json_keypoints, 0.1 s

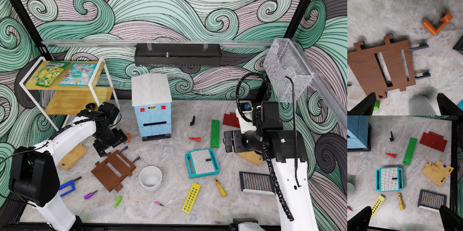R 254 -284 316, 57 8 -81, 14 -99 0, 92. L 328 199 125, 11 -6 -99, 61 -79 11, 85. Camera -124 -68 885, 65 1 -76, 1 -100 0
{"right": {"points": [185.4, -294.2, 413.4, 246.3, -228.8, 315.6, 262.2, -340.0, 315.6]}, "left": {"points": [314.4, 205.9, 244.5, 359.7, 157.8, 131.4, 295.7, 240.4, 119.4]}}

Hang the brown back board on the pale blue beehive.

{"right": {"points": [185.2, -294.3, 413.3, 246.2, -228.8, 315.6, 262.2, -340.0, 315.7]}, "left": {"points": [313.3, 200.1, 213.9, 354.2, 161.3, 95.8, 279.2, 234.1, 92.2]}}
